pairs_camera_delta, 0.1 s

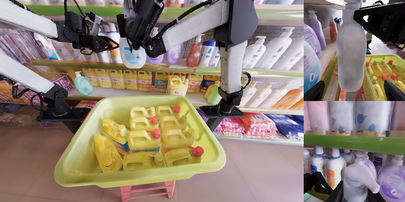R -99 -348 382, -26 -73 63, 96 -17 21, 36. L -195 -285 439, 99 13 3, -5 58 -81, 94. Camera 495, 2 -79 -61

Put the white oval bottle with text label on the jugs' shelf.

R: grip=-36 | L: position x=+28 y=+1 z=+7 rotation rx=+1.1 ry=-2.2 rz=+1.2 grip=+1
